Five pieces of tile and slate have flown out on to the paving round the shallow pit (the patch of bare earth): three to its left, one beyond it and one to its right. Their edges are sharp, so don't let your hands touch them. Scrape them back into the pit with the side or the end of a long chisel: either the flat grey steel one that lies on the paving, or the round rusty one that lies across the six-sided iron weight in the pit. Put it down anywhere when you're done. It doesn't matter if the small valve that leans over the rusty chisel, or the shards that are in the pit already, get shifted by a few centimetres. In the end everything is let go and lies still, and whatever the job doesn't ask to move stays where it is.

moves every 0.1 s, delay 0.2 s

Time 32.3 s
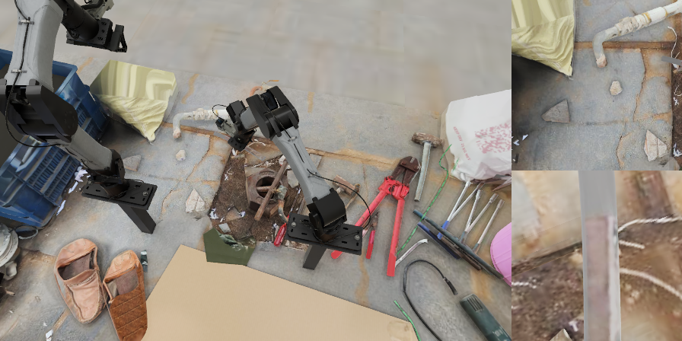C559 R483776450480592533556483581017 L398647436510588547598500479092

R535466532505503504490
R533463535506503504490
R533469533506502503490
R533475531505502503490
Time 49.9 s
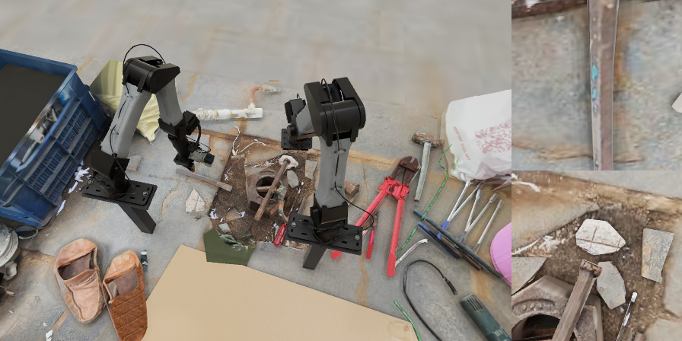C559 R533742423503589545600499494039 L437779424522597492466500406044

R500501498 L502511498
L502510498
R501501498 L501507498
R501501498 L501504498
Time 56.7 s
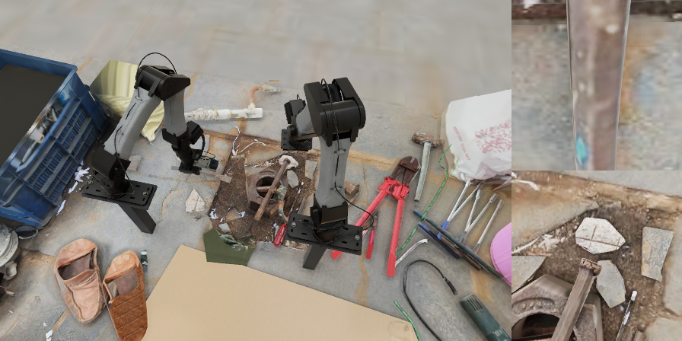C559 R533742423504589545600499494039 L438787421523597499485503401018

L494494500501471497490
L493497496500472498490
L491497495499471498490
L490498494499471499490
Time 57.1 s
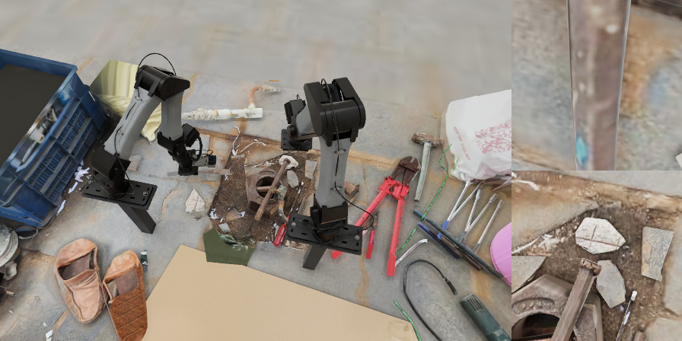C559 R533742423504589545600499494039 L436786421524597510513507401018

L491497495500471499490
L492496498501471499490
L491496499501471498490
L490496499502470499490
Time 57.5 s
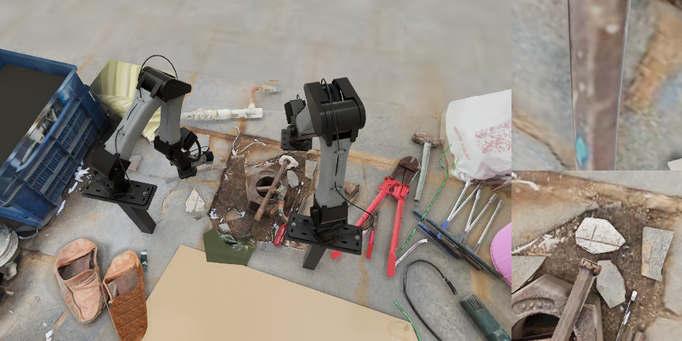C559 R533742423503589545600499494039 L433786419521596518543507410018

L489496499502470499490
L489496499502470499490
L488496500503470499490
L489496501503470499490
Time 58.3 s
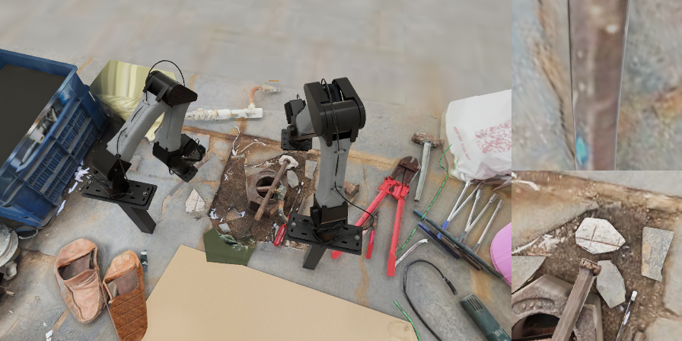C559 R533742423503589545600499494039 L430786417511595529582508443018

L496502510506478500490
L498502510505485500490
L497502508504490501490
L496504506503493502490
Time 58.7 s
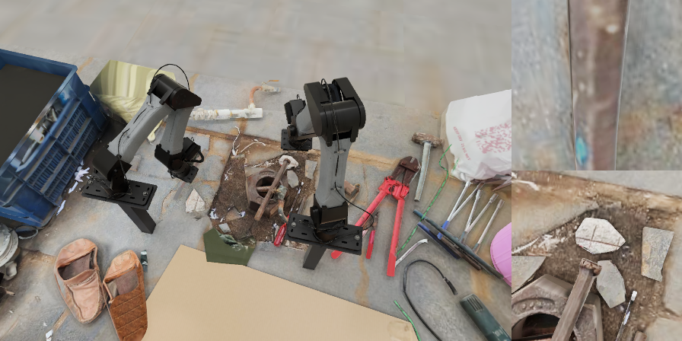C559 R533742423503589545600499494039 L429788417506594533592508462018

L495505504503495502490
L496504504503496502490
L496501504503497502490
L498497507504498502490
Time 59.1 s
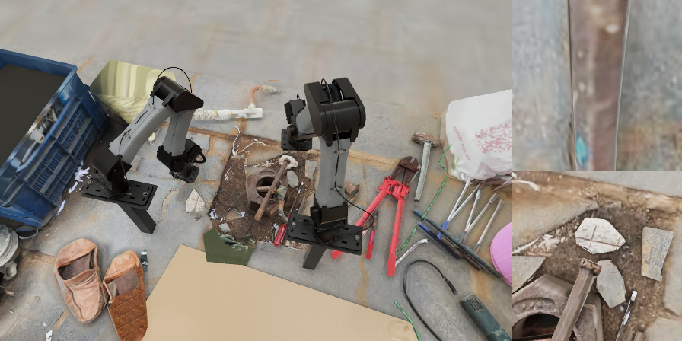C559 R533742423503589545600499494039 L429791417504595532594508466018

L499495508504499502490
L499495508504499502490
L498495508504499502490
L498495507504499502490
L498495507504499502490
L498495507504499502490
L498495507504499502490
L498495507504499502490
L498495507503499501490
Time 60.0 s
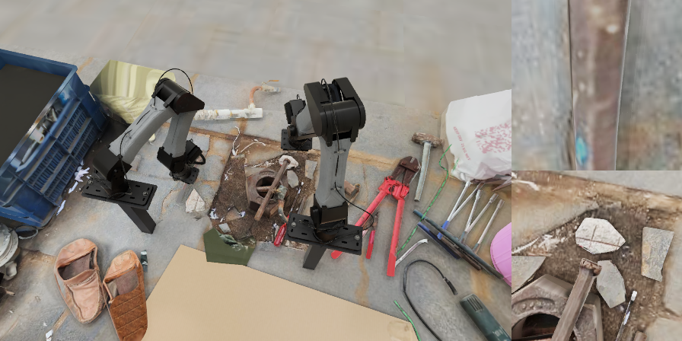C559 R533742423503589545600499494039 L429791417503594533594508467018

L499496505
L500496504
L500496503
L500497503
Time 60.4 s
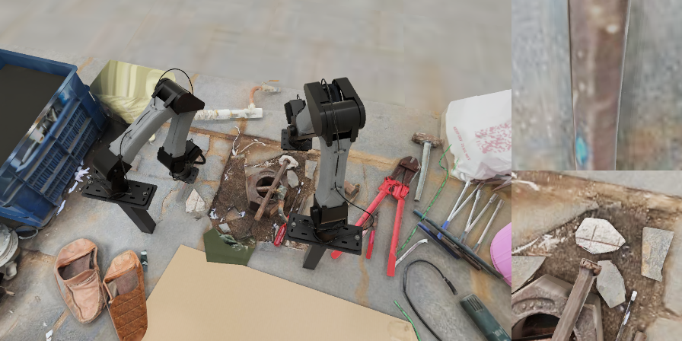C559 R533742423503589545600499494039 L428791418502594535594510467018

L500497503
L500497503
L500497503
L500497503
L500497503
L500497502
L501497502
L501497502
L501497502
L501497501
L501497502
L501497502
L501497502
L502497502
L506499503502500499490
L510500504504500499490
L515510500504498499490
L520520494503497500490
L525515495501496499490
L528504500500495498490
L534500499500493500490
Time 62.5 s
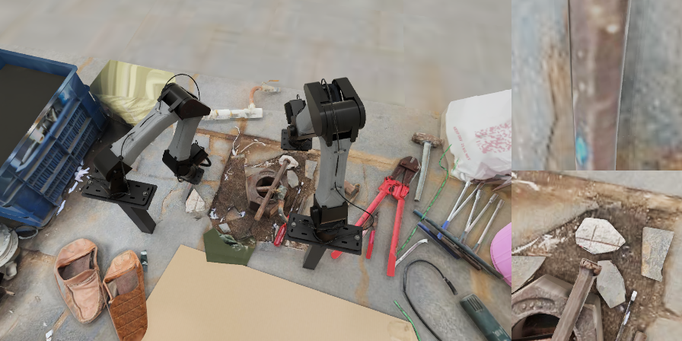C559 R533742423503589545600499494039 L435794418503592539593512466018

L545498498500492501490
L551497496502491504490
L551496498505490506490
L547496499509489505490
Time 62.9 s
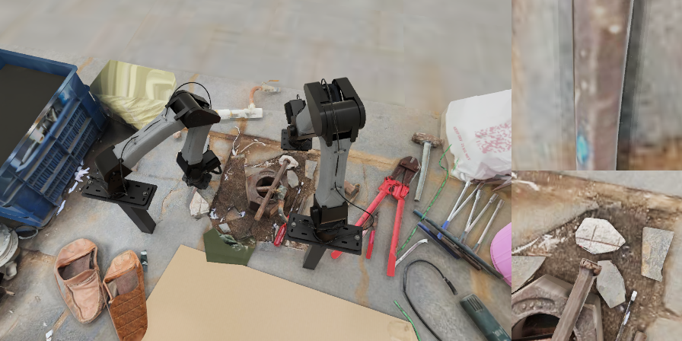C559 R533742423503589545600499494039 L443797413488593534592523469018

L543498498511490504490
L540500496515490499490
L533502495518490497490
L520502495514491497490
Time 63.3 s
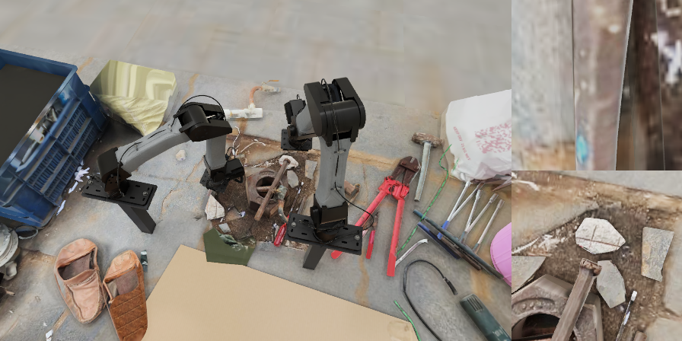C559 R533742423503589545600499494039 L458795411482590540592530474018

L512498499510492498490
L505485504504494493490
L503473506500497488490
L495464508498499487490
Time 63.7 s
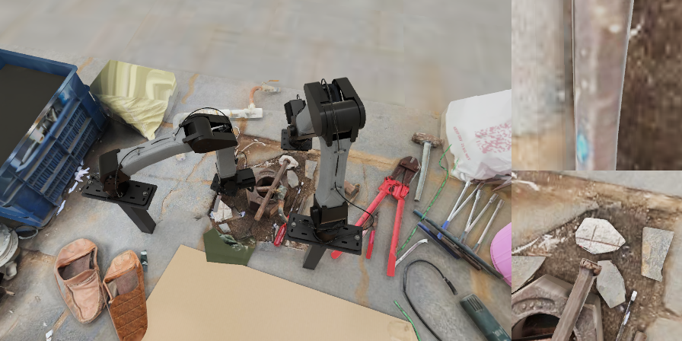C559 R533742423503589545600499494039 L464795409484586548594528481018

L490458510496500488490
L480469515497499492490
L469482515496499497490
L462493513496499501490
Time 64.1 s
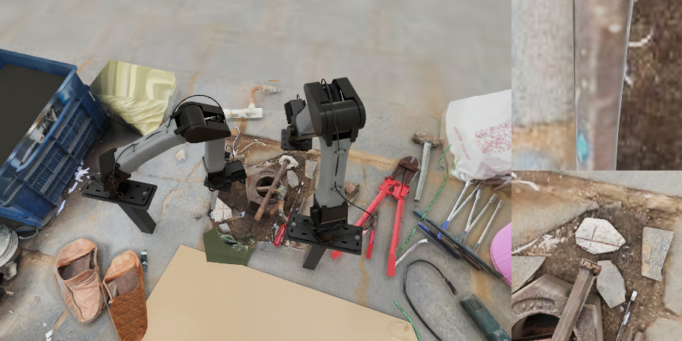C559 R533742423503589545600499494039 L459785410496589546598513483018

L459496512496500502490
L463495513496500501490
L466496512496500501490
L466497511496500501490
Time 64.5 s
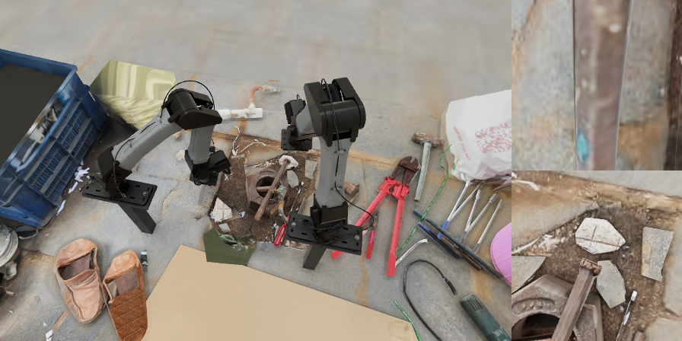C559 R533742423503589545600499494039 L443784414493591541598513487018

L464500506496501502490
L461503502495501503490
L459504501494501503490
L456505501493500503490
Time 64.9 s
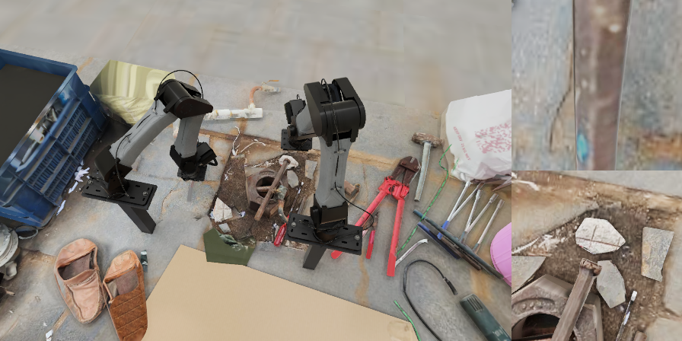C559 R533742423503589545600499494039 L433784416492591540599513490018

L452505500492500504490
L451506499492501504490
L454505498492502503490
L457504500493503502490
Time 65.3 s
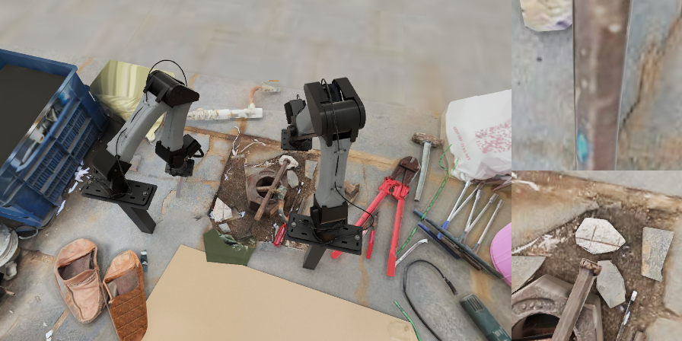C559 R533742423503589545600499494039 L419783420490593537599513495018

L461503500493503501490
L473504498494504500490
L483509499495505499490
L490514501496505498490
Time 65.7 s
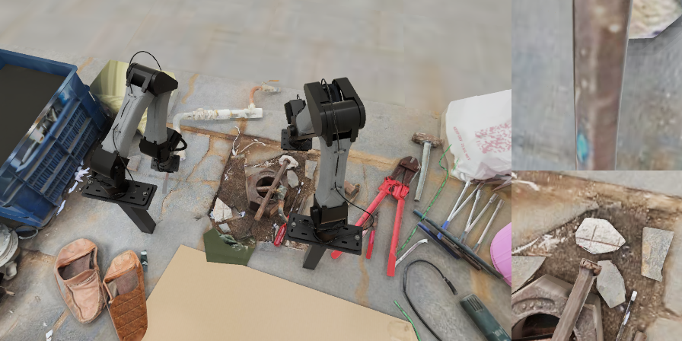C559 R533742423503589545600499494039 L406783423487593533599515498018

L491517503496504497490
L494514501497503497490
L499513500498503497490
L504514498498503497490
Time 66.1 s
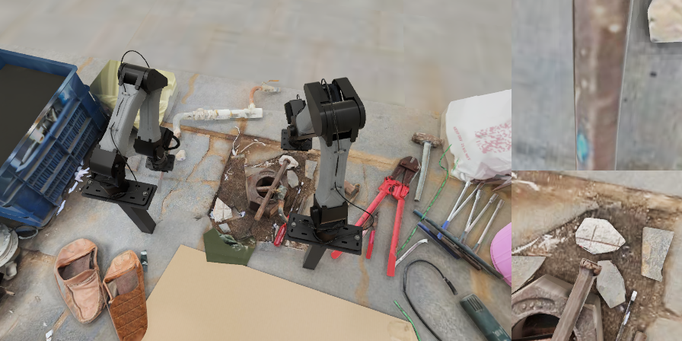C559 R533742423503589545600499494039 L402786425488594532599514496018

L504515497497502497490
L504514496498501497490
L501510497498501499490
L497507497499500502490
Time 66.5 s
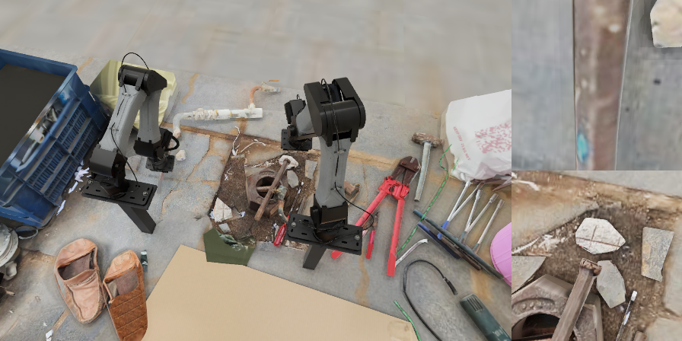C559 R533742423503589545600499494039 L402788426489594532599513495018

L496505497
L496505496
L497505496
L498505496
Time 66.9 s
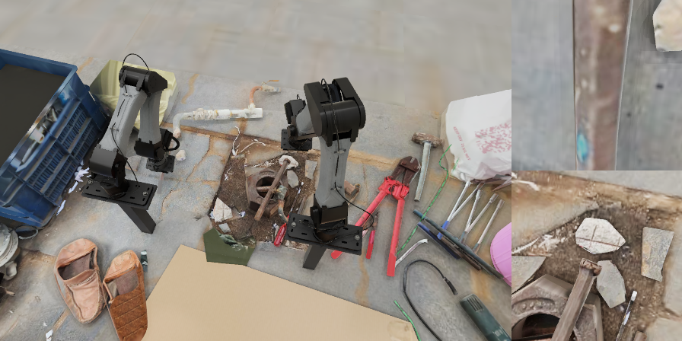C559 R533742423503589545600499494039 L402789426488594533599514496018

L498505496
L498505496
L498505496
L498505496
L498505496
L498504497
L499502499
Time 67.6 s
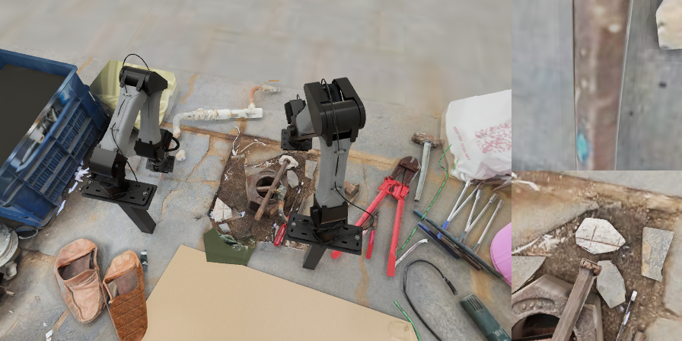C559 R533742423503589545600499494039 L402789425488594532599515495018

hold
hold
hold
hold
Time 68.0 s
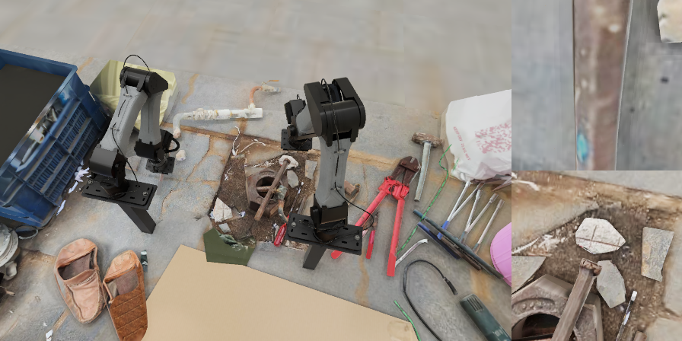C559 R533742423503589545600499494039 L402790425487594531599515494018

L509508499493499498490
L519515499487498495490
L528517499487496495490
L534515501490495496490
L542509502496496497490
L549505505500497496490
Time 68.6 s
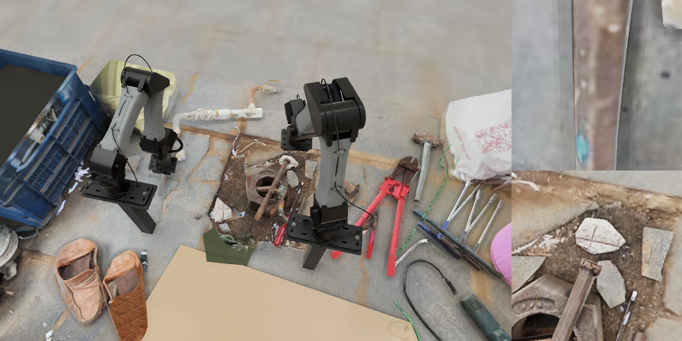C559 R533742423503589545600499494039 L404794424484597517598517497018

L552500506501498494490
L549495508501497494490
L546491511502496494490
L550491512501497495490
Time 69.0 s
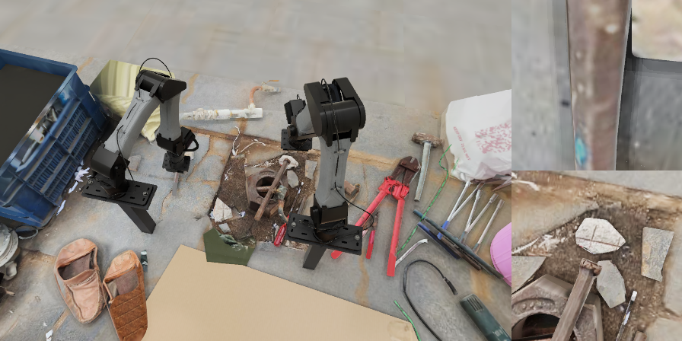C559 R533742423503589545600499494039 L417796427485597518599516498018

L557491512501499494490
L558496508500499495490
L554501501498499496490
L551501500498498496490
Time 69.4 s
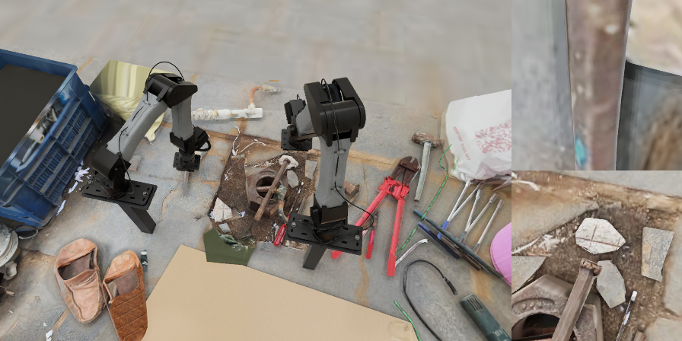C559 R533742423503589545600499494039 L429796429484597517599517498018

L548501499498498497490
L547500495499503502490
L548499493500508508490
L550498492501513512490
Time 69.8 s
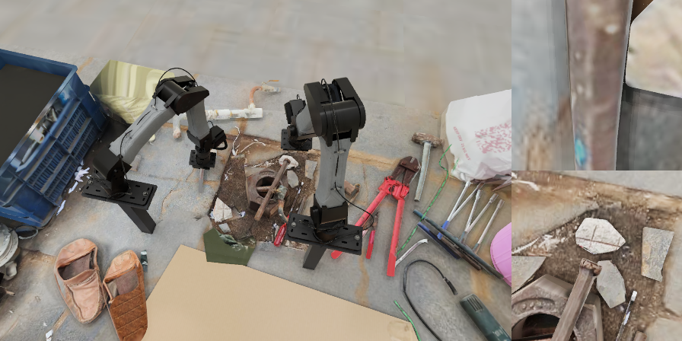C559 R533742423503589545600499494039 L444796431484597516599517498018

L550498493501515514490
L547499494496514508490
L544501494490513503490
L534499495489510500490
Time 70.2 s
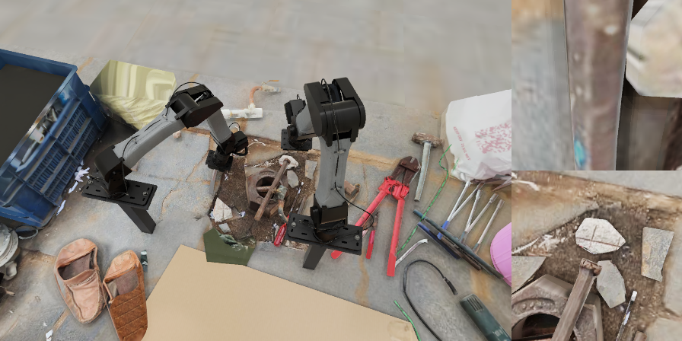C559 R533742423503589545600499494039 L459795429472594517594531484018

L528497495490508498490
L517482498495504494490
L511470502498500490490
L498459500500498488490
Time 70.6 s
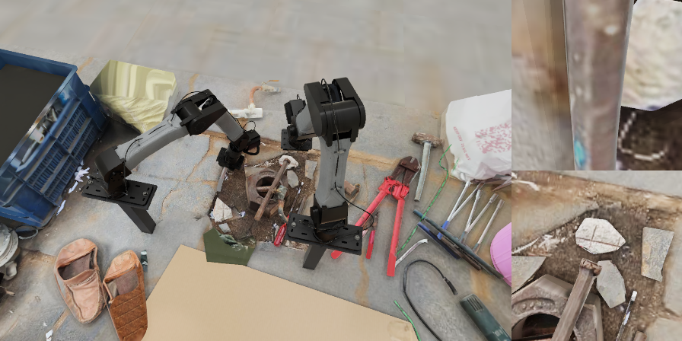C559 R533742423503589545600499494039 L466795430473596511592529474018

L498448506502497484490
L491452515505498488490
L481464516505500494490
L471478509504502498490
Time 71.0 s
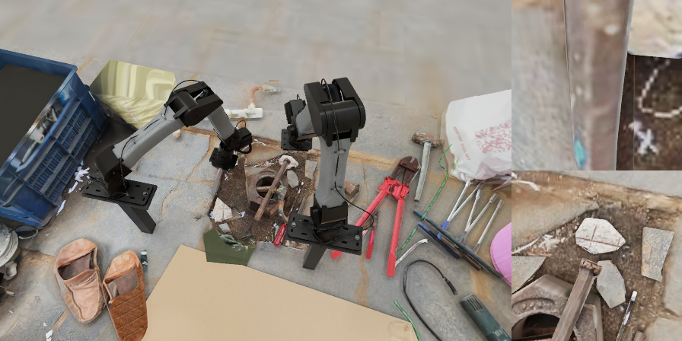C559 R533742423503589545600499494039 L460787428483598511595519477018

L463485504502504501490
L462485505502504502490
L466483510504505501490
L469482513505505500490
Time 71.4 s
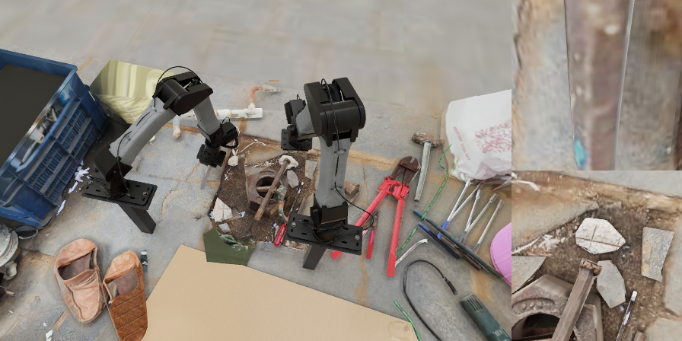C559 R533742423503589545600499494039 L446786427482598511595520476018

L468482513505505500490
L465484511504505500490
L463485509504505501490
L463486509504506502490
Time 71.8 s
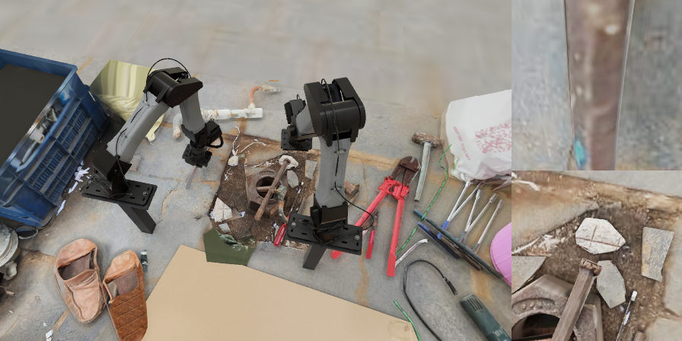C559 R533742423503589545600499494039 L433786428483598514595520474018

L464486509503506502490
L463487510503506502490
L463487510504506502490
L463489507503506502490
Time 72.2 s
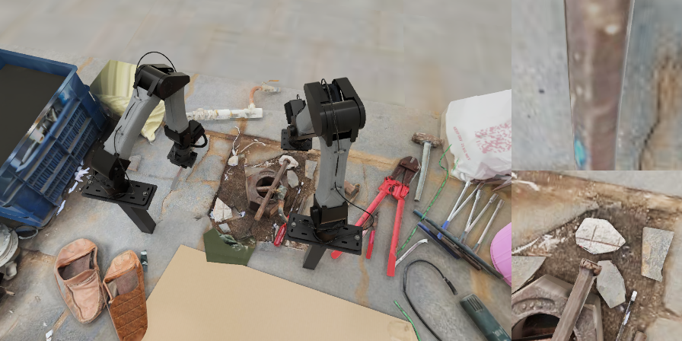C559 R533742423503589545600499494039 L418785427482597515594522472018

L463491503501507502490
L465495499499507502490
L465499494498507501490
L465499494498508500490
